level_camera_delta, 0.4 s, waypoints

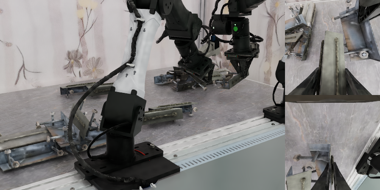R 351 309 1202, 14 99 3, 76 -8 -65, 9. L 205 314 1180, 43 77 48, 62 14 -77, 56. Camera 401, 0 30 95, 100 0 0

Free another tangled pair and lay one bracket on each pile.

R509495494497495497491 L475490511501493501459
